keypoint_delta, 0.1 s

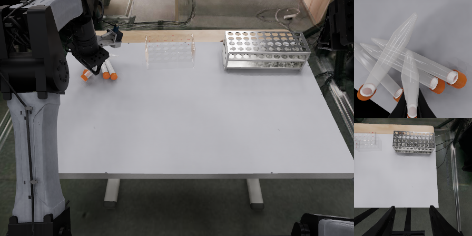R 259 248 330, 2 84 55, 100 -3 1, 56. L -255 532 566, -11 99 11, 74 15 -65, 15. Camera 559, 0 81 59, 100 0 0

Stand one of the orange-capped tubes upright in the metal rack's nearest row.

R483511502512487521503485517 L500455493498498519519502500
